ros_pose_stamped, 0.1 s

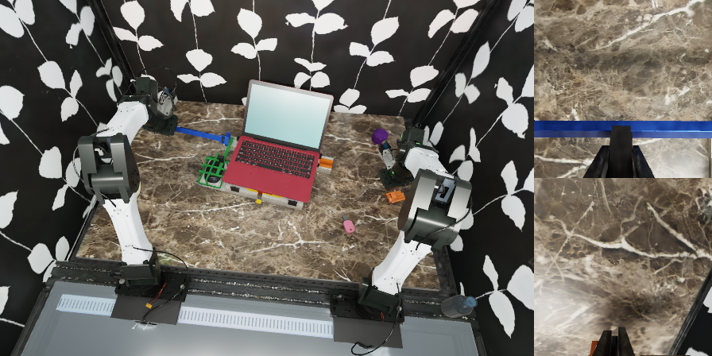R 382 -408 66, 23 -13 -97, 31 -93 20, 6. L 497 361 119, 46 -4 -89, -15 -99 -3, 16. Camera -175 -28 909, 54 4 -84, 9 -100 2
right_pose: {position: {x: 0.3824, y: -0.4076, z: 0.0663}, orientation: {x: 0.977, y: 0.168, z: 0.101, w: 0.085}}
right_gripper: {position: 0.0059}
left_pose: {position: {x: 0.4973, y: 0.3609, z: 0.1193}, orientation: {x: 0.968, y: -0.076, z: 0.239, w: 0.001}}
left_gripper: {position: 0.0159}

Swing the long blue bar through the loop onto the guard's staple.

right_pose: {position: {x: 0.4033, y: -0.3989, z: 0.0839}, orientation: {x: 0.964, y: 0.123, z: 0.215, w: 0.095}}
right_gripper: {position: 0.0000}
left_pose: {position: {x: 0.4527, y: 0.3559, z: 0.1327}, orientation: {x: 0.974, y: -0.136, z: 0.183, w: 0.010}}
left_gripper: {position: 0.0000}
